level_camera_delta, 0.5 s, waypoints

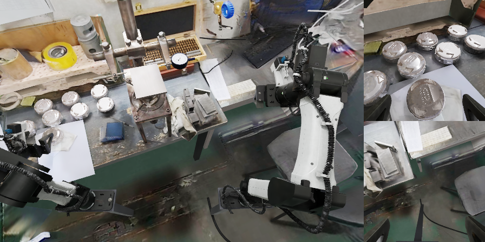R 304 537 378, -2 89 46, 100 0 4, 94. L -560 737 329, 7 40 91, 100 0 -8, 93. Camera 847, 2 88 48, 100 -2 0

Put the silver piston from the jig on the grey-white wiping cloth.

done
